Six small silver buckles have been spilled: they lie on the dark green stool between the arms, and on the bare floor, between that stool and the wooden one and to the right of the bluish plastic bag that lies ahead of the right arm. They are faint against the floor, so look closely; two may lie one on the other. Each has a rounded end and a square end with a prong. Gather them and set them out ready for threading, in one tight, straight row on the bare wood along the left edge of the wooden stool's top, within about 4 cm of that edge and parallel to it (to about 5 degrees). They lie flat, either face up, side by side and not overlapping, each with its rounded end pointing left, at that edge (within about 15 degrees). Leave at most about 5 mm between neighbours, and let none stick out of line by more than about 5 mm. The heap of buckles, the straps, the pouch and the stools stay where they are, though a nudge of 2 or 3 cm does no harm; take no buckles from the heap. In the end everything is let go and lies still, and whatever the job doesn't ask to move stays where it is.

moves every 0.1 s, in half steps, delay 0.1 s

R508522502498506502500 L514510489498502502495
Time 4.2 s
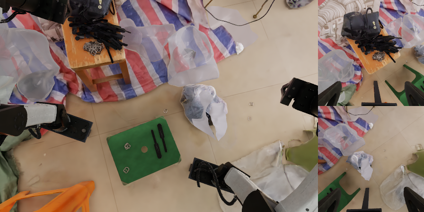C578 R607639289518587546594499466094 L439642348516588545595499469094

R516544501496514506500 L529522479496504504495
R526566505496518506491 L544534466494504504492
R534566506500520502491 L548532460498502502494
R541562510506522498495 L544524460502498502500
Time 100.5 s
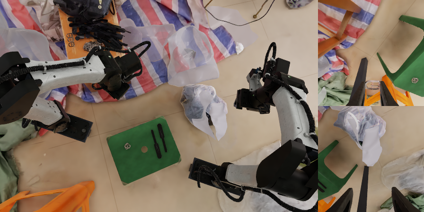C578 R595700293499600499599500486058 L473712309499600499578501438022

L458458534500480498490
L462456534502482498490
L458454542502480498490
L447450557504474498490
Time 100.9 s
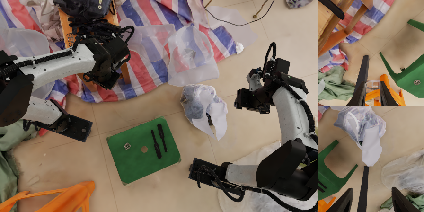C578 R595700293499600499599500486058 L465710316497600498587501450022

L462456542504482496490
L462460538504484496490
L456462542504480498490
L443460555504474498490
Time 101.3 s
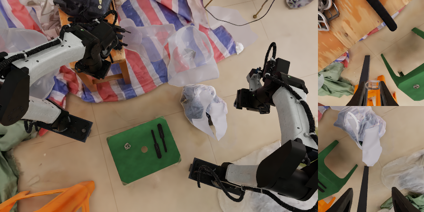C578 R595700293499600499599500486058 L458708322498600497592501462022

L460464542504482498490
L460474538502484498490
L454484538500480500490
L440488551500472500490
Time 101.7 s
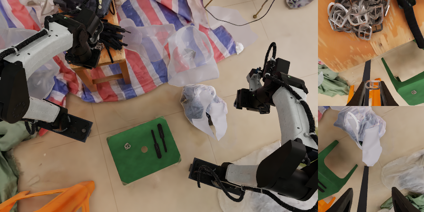C578 R595700293499600499599500486058 L448705331499600499597501477022

L458486540502480500490
L462490542504480500490
L462496546504480500490
L455500556506474500490
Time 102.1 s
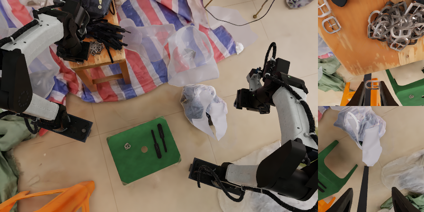C578 R595700293499600499599500486058 L440707336499600496600501492022

L468496550508480498490
L478496547510484498490
L486496545510484500490
L484498547510482500490
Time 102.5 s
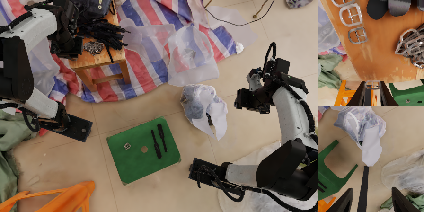C578 R595700293499600499599500486058 L433710340499600494600501503022

L486498543510482500490
L488494541510482500490
L494488534510486500490
L498488534510486500490
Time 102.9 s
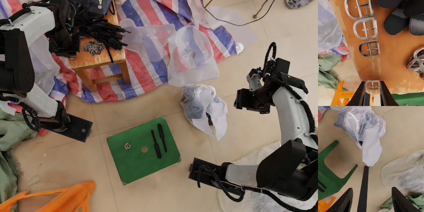C578 R595700293499600499599500486058 L431712343499600494600501509022

L500490534510482500490
L498494536510480500490
L496496536510478500490
L498492534510480500490
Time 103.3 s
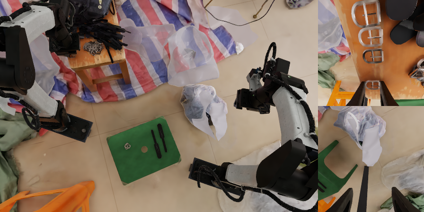C578 R595700293499600499599500486058 L430714344499600495599501514022

L499490530508486500490
L501490526508488500490
L501490524508492500490
L501490522508492500490
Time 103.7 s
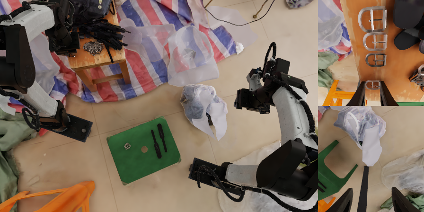C578 R595700293499600499599500486058 L430714345499600495598501518022

L501490522508492500490
L501490520506494500490
L501490516506496500490
L500492508
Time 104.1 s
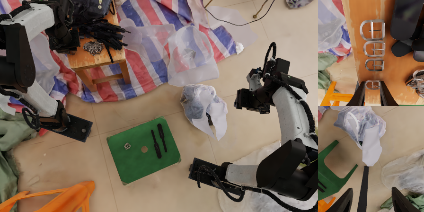C578 R595700293499600499599500486058 L430713348500600498598501521022

L500496500
L500496498
L500496498
L500496498
L500496498
L500496498
L500496498
L500496498
L500496498
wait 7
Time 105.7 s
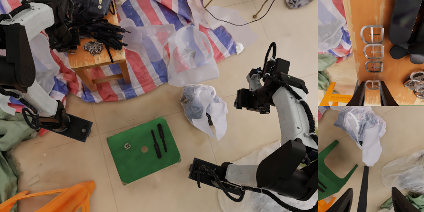C578 R595700293499600499599500486058 L430713348500600499598500522022

hold
hold
hold
hold
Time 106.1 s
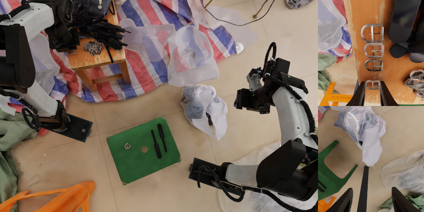C578 R595700293499600499599500486058 L430713348500600499598501522022

hold
L500502504
L500504508500498500490
L501506512500496500490
L501510512
L500512508496494500490
L498516504496494500490
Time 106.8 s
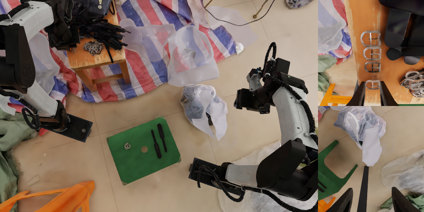C578 R595700293499600499599500486058 L430711350500600501598500522022

L498520500494494500490
L498522498492496500490
L500522496492496500490
L500522496492496500490
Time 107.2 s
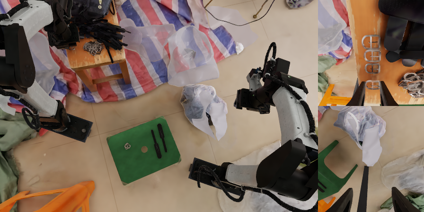C578 R595700293499600499599500486058 L430711351500600502597500523022

L500522494492498500490
L500522494492498500490
L500518496494498500490
L500510498
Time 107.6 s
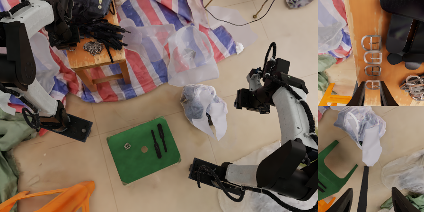C578 R595700293499600499599500486058 L430713351500600499597500524022

hold
hold
hold
L500502502500500500514
L500502502500500500511
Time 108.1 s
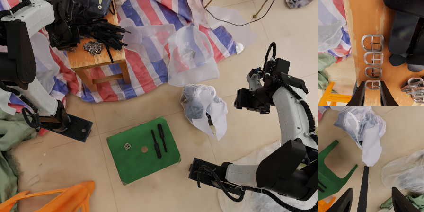C578 R595700293499600499599500486058 L430713351500600498597501524022

L500498502500500500510
L500492504
L500484504
L500478504
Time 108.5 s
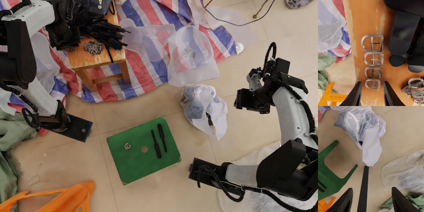C578 R595700293499600499599500486058 L430713351500600498597501524033

L506472496500512500500
L512468489498524500500
L525460479498536500500
L539452472500544500500
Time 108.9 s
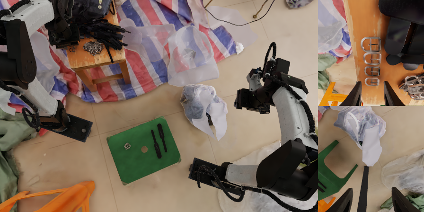C578 R595700293499600499599500486058 L430711351500600498598501522033

L554444463502554500500
L564440455504558500500
L567446445502562500500
L567454435500562500500
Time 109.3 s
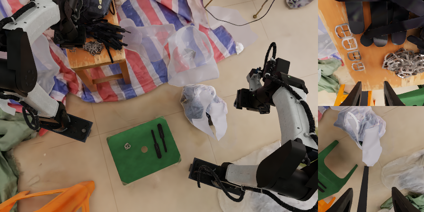C578 R595700293499600499599500486058 L438705348500600499600500499033

L563468427498562500506
L560478419496562502506
L556486413494562502500
L556490413496562502500
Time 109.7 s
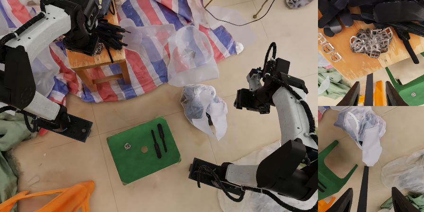C578 R595700293499600499599500486058 L450700340500600501596500471039

L552496413496560502500
L548500414498560502500
L544504414498560502500
L542506414498560502500
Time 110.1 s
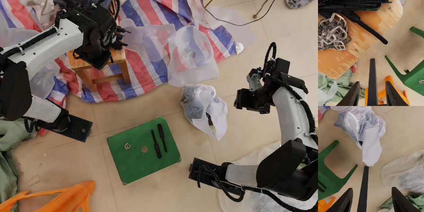C578 R595700293499600499599500486058 L460700329500600500583500444039

L542510416500560502505
L540514418500560500505
L538518420502558500500
L539520426504558498500
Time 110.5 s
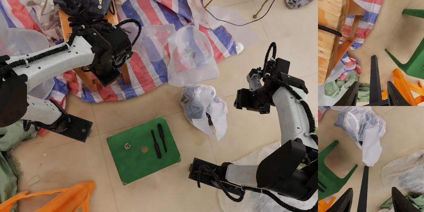C578 R595700293499600499599500486058 L468702316497600498563500422043

L541522428504558496500
L541524430504558494500
L539528430504558492500
L537532428504558492500
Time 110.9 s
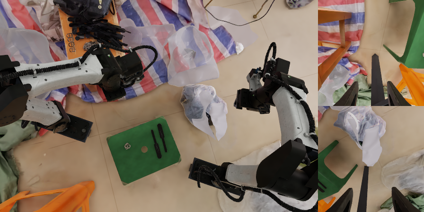C578 R595700293499600499599500486058 L474706304496600498539500408043

L535538428504560494500
L535540428502560494500
L531546428502560496500
L527548429502558496500
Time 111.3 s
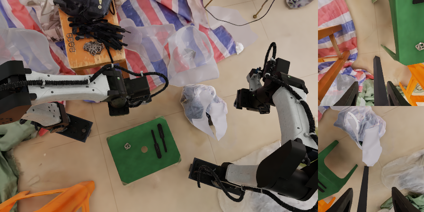C578 R595700293499600499599500486058 L480711292497600499511500401043

L525550427502558496500
L525550429502558496500
L523552429500560494500
L519552429500560494500
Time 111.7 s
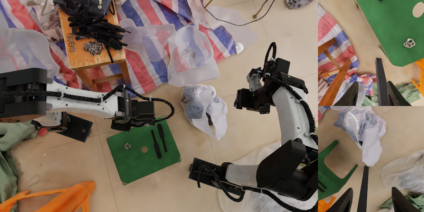C578 R595700293499600499599500486058 L483718280496600500483499402043

L515552429500560494500
L515554427500560494500
L513552433500560494500
L509548441500558496500
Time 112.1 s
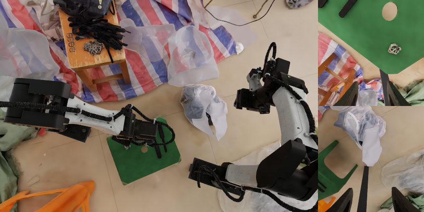C578 R595700293499600499599500486058 L486726269497600501456499410043

L506534462500546496500
L504530468500542494500
L505526472500538494500
L503526470500538496500
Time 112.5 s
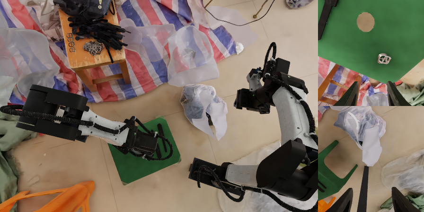C578 R595700293499600499599500486058 L487731262497600501439499421043

L497520480500528498500
L497516484500526496500
L501514484500526496500
L497518482500528498500
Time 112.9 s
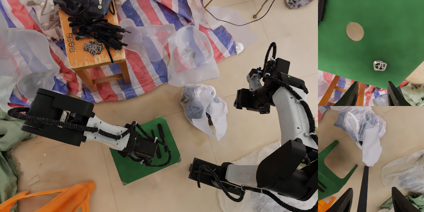C578 R595700293499600499599500486058 L488734260498600501431499428043

L493520484500526498500
L495520486500530498500
L497520486500536498500
L493518488500532498500
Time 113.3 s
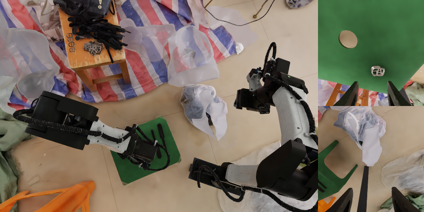C578 R595700293499600499599500486058 L488736258498600501424499435043

L494512492500524498500
L496506494500518498500
L492504496500514498500
L490504496500512500500
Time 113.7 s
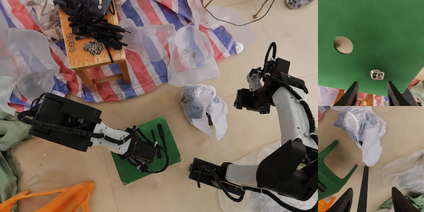C578 R595700293499600499599500486058 L488737257499600501420499440043

L490504496500512500500
L490504496500508500500
L492502498
L498502498
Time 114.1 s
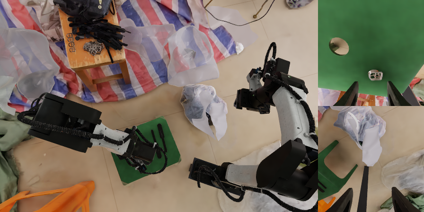C578 R595700293499600499599500486058 L487738257499600501417499444043

L502500500
L502498500
hold
hold
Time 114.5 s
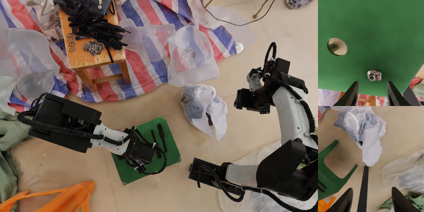C578 R595700293499600499599500486058 L487738257499600501417499445043

hold
L500504496500504500500
L500510494500508500500
L500510494500508500500
L498516496
L496522500
L494524500
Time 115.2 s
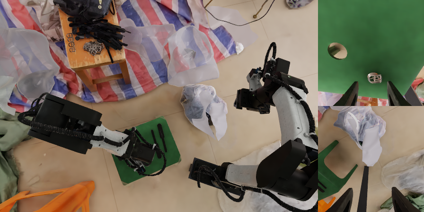C578 R595700293499600499599500486058 L487738256500600500415500447043

L494522500
L496516500
L498512500
L498510500
